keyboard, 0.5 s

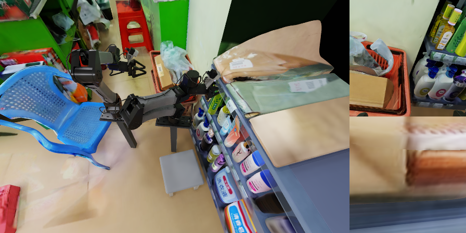R 247 591 578, 99 7 9, 10 -4 -99, 21. L -186 621 766, 95 28 13, 20 -26 -95, 76. Camera 786, 0 83 56, 100 0 0

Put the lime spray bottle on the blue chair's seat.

R> a34 w2 i1 q2 j13 x7
